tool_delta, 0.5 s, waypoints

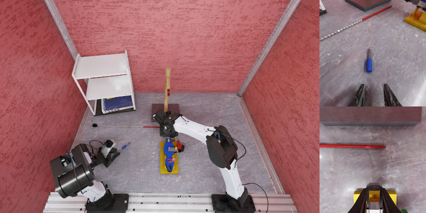R 57 838 473, 1 95 33, 100 -1 1, 24. L -245 867 366, 63 51 58, 70 -5 -72, 29. Camera 901, 1 77 63, 100 -1 0

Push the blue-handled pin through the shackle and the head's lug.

R500500500500500500489 L504492499503500505501
